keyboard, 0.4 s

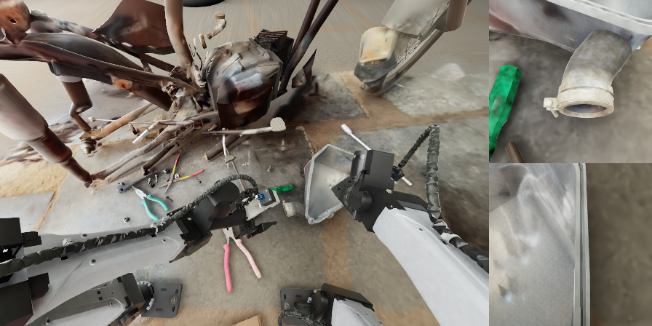R 305 478 170, 43 84 34, 52 9 -85, 25. L 58 485 132, 83 50 23, 27 -1 -96, 73. Camera 560, -2 86 52, 100 2 0

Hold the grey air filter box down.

R> d1 x25 L> x1
